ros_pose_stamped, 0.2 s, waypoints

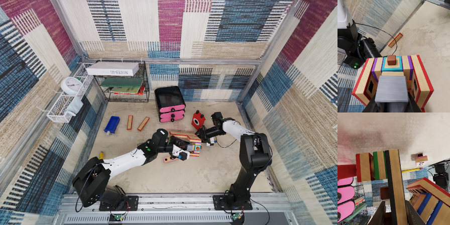R 334 -125 102, -5 83 -55, -99 2 13, 28. L 239 -59 189, 18 -92 -34, -64 15 -76, 31. Camera -105 47 911, 63 -1 -78, -1 -100 1
right_pose: {position: {x: 0.3337, y: -0.1249, z: 0.1018}, orientation: {x: -0.592, y: 0.652, z: 0.371, w: 0.296}}
right_gripper: {position: 0.0276}
left_pose: {position: {x: 0.2387, y: -0.0586, z: 0.1892}, orientation: {x: 0.332, y: -0.748, z: 0.560, w: 0.125}}
left_gripper: {position: 0.0311}

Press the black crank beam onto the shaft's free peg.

right_pose: {position: {x: 0.3415, y: -0.1369, z: 0.0950}, orientation: {x: -0.592, y: 0.669, z: 0.346, w: 0.287}}
right_gripper: {position: 0.0000}
left_pose: {position: {x: 0.2403, y: -0.0391, z: 0.1605}, orientation: {x: 0.251, y: -0.758, z: 0.601, w: -0.034}}
left_gripper: {position: 0.0000}
